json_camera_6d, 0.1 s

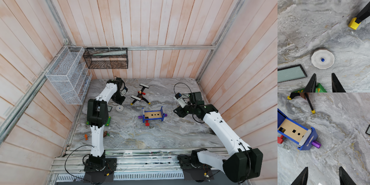R 271 117 813, -33 12 94, 82 -45 35, 51. L -159 90 965, 3 60 80, 86 39 -33, 26. Camera 880, 0 -63 -78
{"right": {"position": [0.271, 0.117, 0.813], "rotation": [-0.465, -0.884, -0.050, 0.821, -0.452, 0.348], "gripper": 0.051}, "left": {"position": [-0.159, 0.090, 0.965], "rotation": [0.508, -0.695, 0.508, 0.861, 0.391, -0.325], "gripper": 0.026}}

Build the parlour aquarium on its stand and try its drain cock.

{"right": {"position": [0.270, 0.115, 0.808], "rotation": [-0.465, -0.883, -0.068, 0.813, -0.456, 0.363], "gripper": 0.052}, "left": {"position": [-0.164, 0.105, 0.975], "rotation": [0.488, -0.674, 0.555, 0.873, 0.375, -0.311], "gripper": 0.025}}
